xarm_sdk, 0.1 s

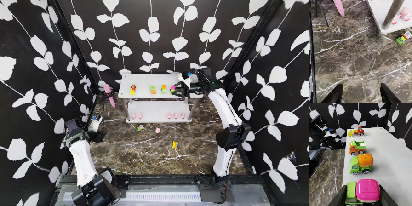R 419 -60 367, 10 95 -28, 99 -11 -2, 45. L 245 379 179, 62 -16 -77, -24 -97 0, 57. Camera -110 60 906, 63 -1 -78, 0 -100 1
right.set_servo_cartesian([418.8, -59.6, 367.5, -176.9, -73.8, 80.5])
right.set_gripper_position(420)
left.set_servo_cartesian([245.2, 378.8, 178.7, 180.0, -39.8, -14.1])
left.set_gripper_position(531)

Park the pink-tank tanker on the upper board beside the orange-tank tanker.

right.set_servo_cartesian([421.3, -59.3, 367.5, -179.4, -73.9, 82.9])
right.set_gripper_position(399)
left.set_servo_cartesian([245.4, 378.6, 178.8, 179.9, -39.9, -14.1])
left.set_gripper_position(537)
